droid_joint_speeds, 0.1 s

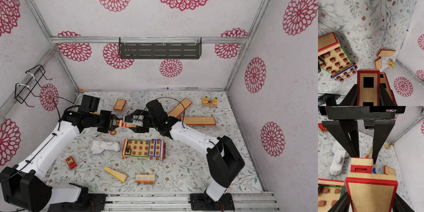R joints 42 97 72 -5 -24 -46, 319 79 221, 32 83 -45, 87 -7 50, 63. L joints -15 78 70 -47 21 -95, 317 154 215, 42 -48 -77, 83 -15 54, 31. Camera -130 -65 890, 63 1 -77, 0 -100 -1

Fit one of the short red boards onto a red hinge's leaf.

[0.06, 0.00, 0.13, -0.22, 0.18, 0.04, 0.75, -0.12, -0.01, 0.07, -0.08, -0.23, -0.06, 1.00]
